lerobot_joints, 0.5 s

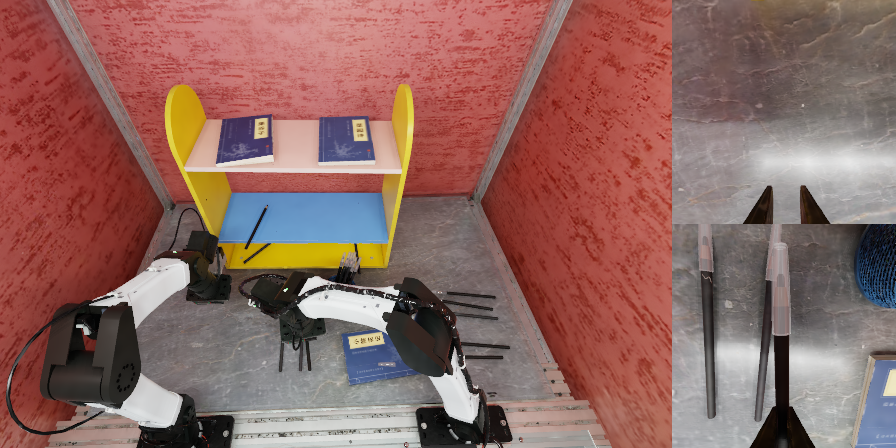R joints 63 118 94 -63 7 55, 200 46 73, 13 -2 -99, 13 -99 4, 7. L joints -5 89 56 -44 -1 -4, 309 283 75, 23 0 -97, -1 -100 0, 18. Camera -125 -22 855, 66 -2 -75, -3 -100 0
{"right_j1.pos": 63.4, "right_j2.pos": 118.4, "right_j3.pos": 93.8, "right_j4.pos": -62.9, "right_j5.pos": 6.7, "right_j6.pos": 55.4, "right_grip.pos": 8, "left_j1.pos": -4.9, "left_j2.pos": 89.3, "left_j3.pos": 56.1, "left_j4.pos": -43.5, "left_j5.pos": -1.2, "left_j6.pos": -4.3, "left_grip.pos": 20}

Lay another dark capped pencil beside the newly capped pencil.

{"right_j1.pos": 63.8, "right_j2.pos": 127.1, "right_j3.pos": 104.2, "right_j4.pos": -62.1, "right_j5.pos": 10.0, "right_j6.pos": 61.8, "right_grip.pos": 0, "left_j1.pos": -4.9, "left_j2.pos": 89.3, "left_j3.pos": 56.1, "left_j4.pos": -43.5, "left_j5.pos": -1.2, "left_j6.pos": -4.3, "left_grip.pos": 21}
